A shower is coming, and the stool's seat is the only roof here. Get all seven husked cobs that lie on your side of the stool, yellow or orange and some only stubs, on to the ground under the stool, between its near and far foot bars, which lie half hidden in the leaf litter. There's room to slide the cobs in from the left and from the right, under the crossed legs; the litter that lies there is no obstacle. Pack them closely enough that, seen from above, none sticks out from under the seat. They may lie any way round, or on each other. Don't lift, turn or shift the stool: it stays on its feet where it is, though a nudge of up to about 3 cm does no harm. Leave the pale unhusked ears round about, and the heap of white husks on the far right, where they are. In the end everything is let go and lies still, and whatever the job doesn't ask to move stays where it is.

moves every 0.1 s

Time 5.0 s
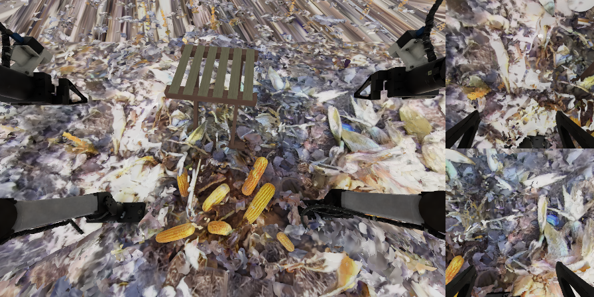C564 R602578334502588548600497502094 L388582326500590544600499502093

L511505494500502500479
L522511489499504499479
L531515483499506499490
L533513480501506499500
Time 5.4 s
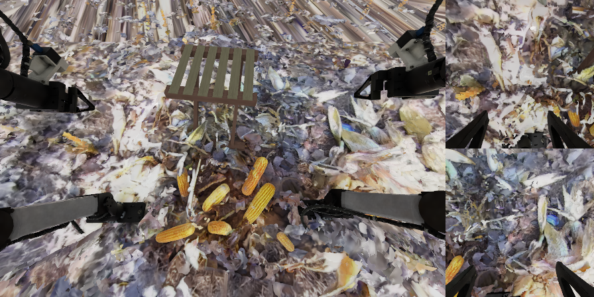C564 R602578334502588548600497502094 L396587323504591542600498495073

L532513480502504498500
L531514481502504498500
L530515483501503498500
L530516484501503498500
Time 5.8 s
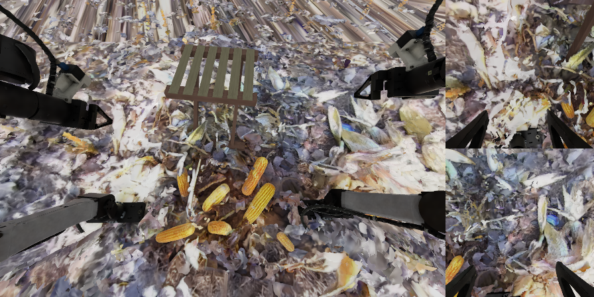C564 R602578334502588548600497502094 L407592316509591541599497485073

L529517484501503497500
L528517483502503497500
L528516483502503496500
L528516483502503496500
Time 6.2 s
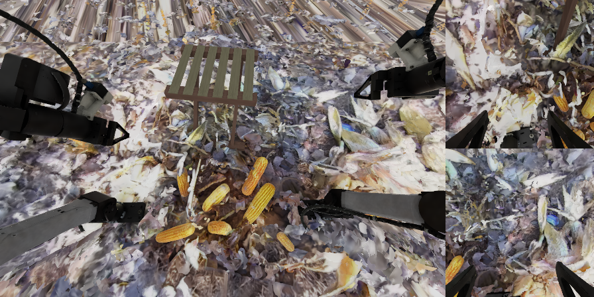C564 R602578334502588548600497502093 L418599309516591540597494475073

L528517484502502496500
L528518484502502496500
L528518484503502495500
L527517485503502494500
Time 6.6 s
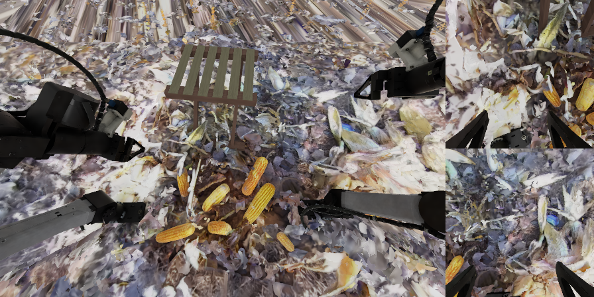C564 R602578334502588548600497502093 L428606302522590538593492465073

L527517485503502494500
L528516486503502494500
L529517486503502494500
L529517486504501493500
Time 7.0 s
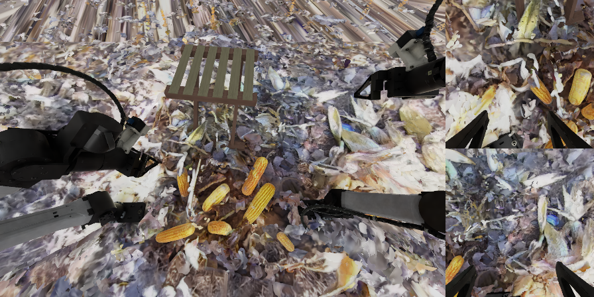C564 R602578334502588548600497502093 L438614295529589535589488456073

L528516486504501492500
L529515486504501492500
L529514486504501492500
L531514485505501491500
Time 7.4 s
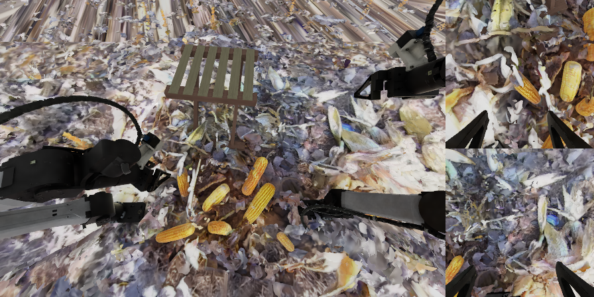C564 R602578334502588548600497502093 L447621287537586534584485448073

L530515485505500491500
L531515485505500491500
L531514485505499491500
L532513484505499490500
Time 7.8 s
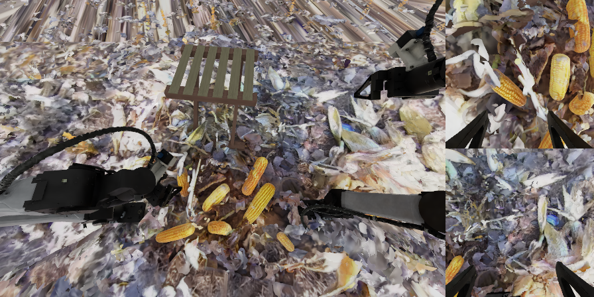C564 R602578334502588548600497502093 L457628279544583534579483441073

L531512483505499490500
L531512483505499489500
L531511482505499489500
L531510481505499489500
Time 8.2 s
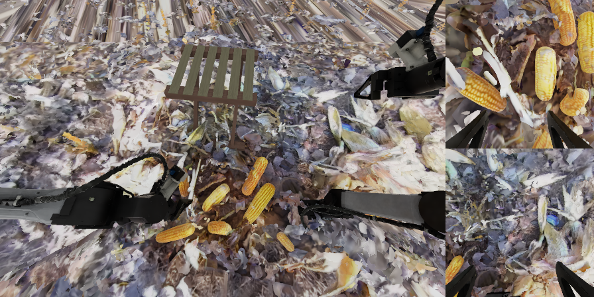C564 R602578334502588548600497502093 L465634270550580534574481436073

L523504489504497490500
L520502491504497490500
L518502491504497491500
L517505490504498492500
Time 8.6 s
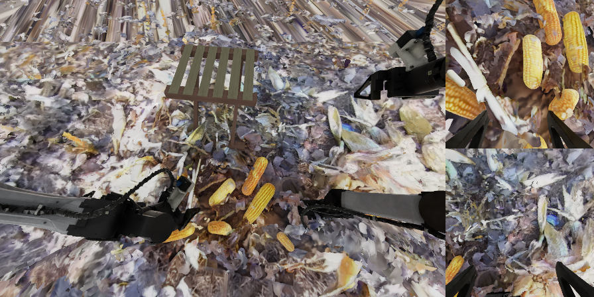C564 R602578334502588548600497502093 L472637265556575535571478433073

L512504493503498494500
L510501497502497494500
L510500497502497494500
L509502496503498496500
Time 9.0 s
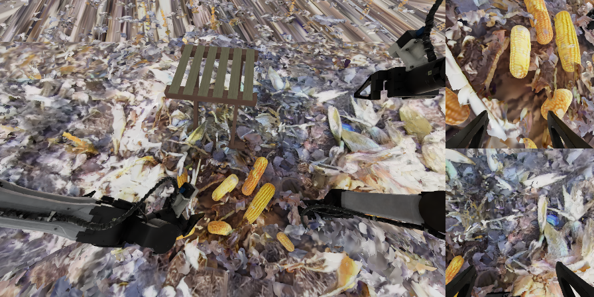C564 R602578334502588548600497502093 L475639262560572535569475432073

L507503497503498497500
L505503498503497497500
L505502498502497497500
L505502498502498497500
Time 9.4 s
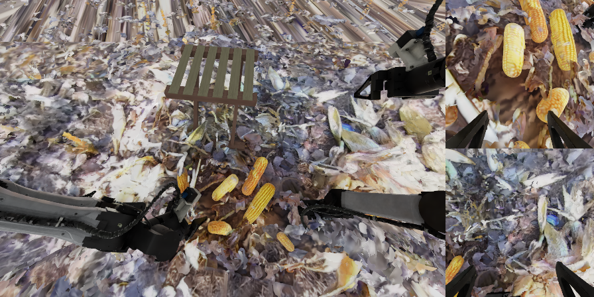C564 R602578334502588548600497502093 L478640259561571535568475431073

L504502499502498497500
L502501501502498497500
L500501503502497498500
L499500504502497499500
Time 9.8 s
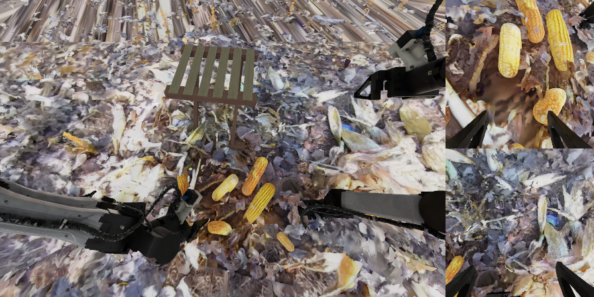C564 R602578334502588548600497502093 L479640258563569535568474431073

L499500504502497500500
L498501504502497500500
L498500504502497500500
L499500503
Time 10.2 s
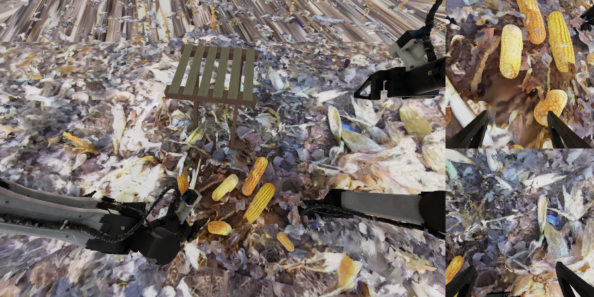C564 R602578334502588548600497502093 L479640259563569537569474432073

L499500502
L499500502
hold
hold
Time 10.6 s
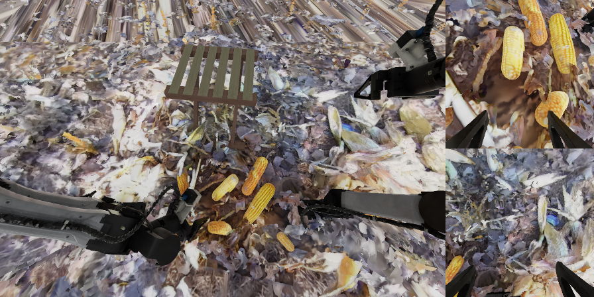C564 R602578334502588548600497502093 L478640260562568538569475433073

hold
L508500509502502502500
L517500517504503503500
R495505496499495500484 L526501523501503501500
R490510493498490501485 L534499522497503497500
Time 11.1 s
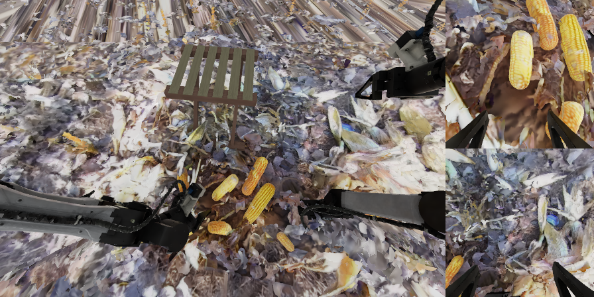C564 R602578334501588547600497503082 L481643266558570542572480434073

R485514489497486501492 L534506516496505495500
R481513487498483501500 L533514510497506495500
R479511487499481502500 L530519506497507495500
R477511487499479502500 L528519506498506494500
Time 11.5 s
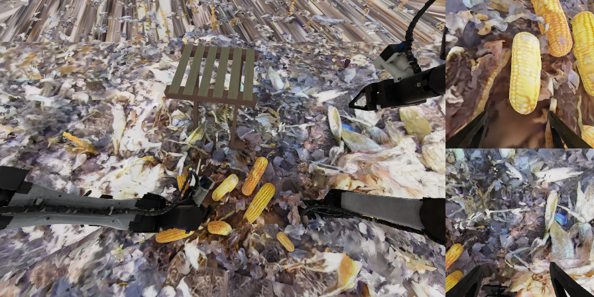C564 R598584330495590543599498517079 L487650272557572540572479434073

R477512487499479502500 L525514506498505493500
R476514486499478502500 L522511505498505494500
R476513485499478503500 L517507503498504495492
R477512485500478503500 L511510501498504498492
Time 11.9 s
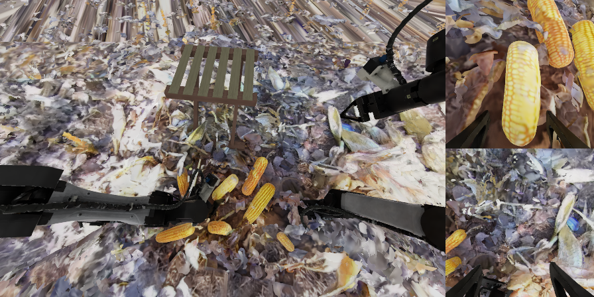C564 R593589326486591538594500535079 L493652275562567541571475434067

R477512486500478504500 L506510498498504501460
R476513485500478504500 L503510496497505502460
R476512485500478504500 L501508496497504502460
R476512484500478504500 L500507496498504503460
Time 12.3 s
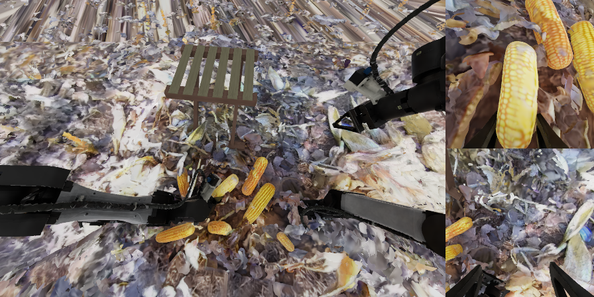C564 R588593322478592533586502552079 L494653275563567540570474433043

R476512484500479504500 L500507497498504502460
R476512484500479505500 L500507496498504502460
R476512483500479505500 L497492498498507503490
R477512483500479505500 L493477499498509504490
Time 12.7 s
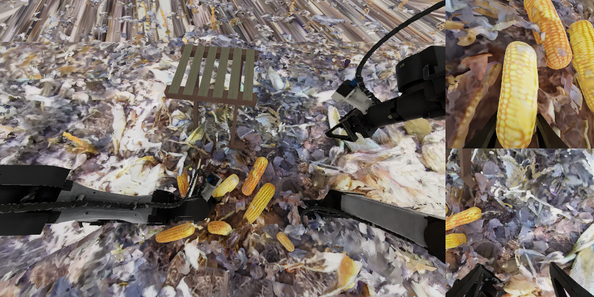C564 R582598318470592527575505566079 L494653275563568538569475432043

R482507487501484505500 L493478499498508504490
R482507487501484505500 L489474506500510503490
R481508486500483506500 L487471514501512502490
R478511482500480506500 L482468523502513501490
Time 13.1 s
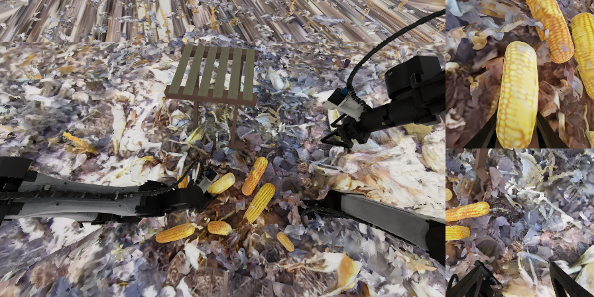C564 R579601315464591522564506576079 L488648279561573531565478427043

R477512481500480506500 L479467525502514499490
R477512480500479507500 L475475521503515500490
R477511481500479507500 L472481519503516501490
R477511481500480508500 L472483518503515501490
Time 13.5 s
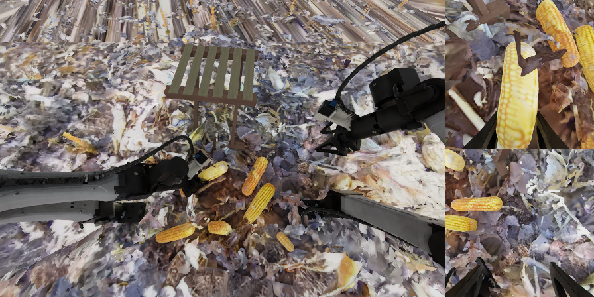C564 R574606311458590515549509587079 L479641289561574527559479422043

R477511481500480508500 L473481518503515500490
R478511480500480508500 L474481518504515499490
R478510480500480508500 L475480517504515498490
R478511479500480509500 L476479518505515497490
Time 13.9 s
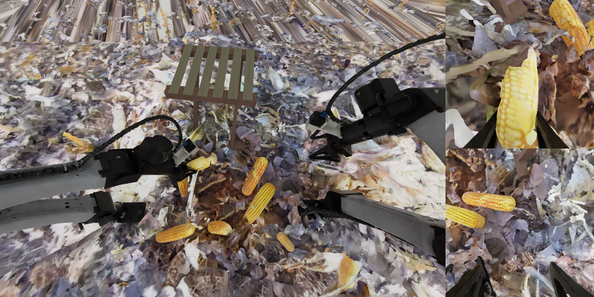C564 R568611307453588507531510594079 L467639298560577523555482419043

R478510479500480509500 L477477518505515496490
R479510479500480510500 L479474520506514495490
R479509479500481510500 L481470521508514493490
R479510479500481510500 L481470522508514492490
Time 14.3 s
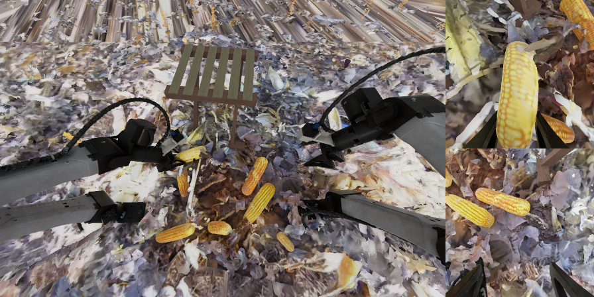C564 R564616302447585498513510599079 L456637307560577520551482416043

R478510479499481510500 L481471522509514492490
R479510479499481511500 L481472522509514492490
R480510479498482511500 L481476522508514493490
R480511478498482511500 L480479522507514493490
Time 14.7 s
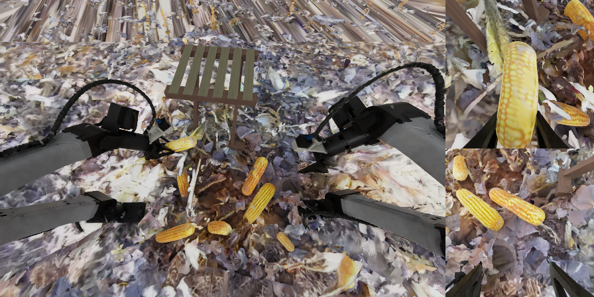C564 R559620297443582489495509599079 L446633316563575520546484413043

R480511478498482511500 L480480522508513492490
R480510478498482511500 L481481523508513491490
R481510478497482511500 L482481524509513491490
R481509478497482512500 L485484527509513490490
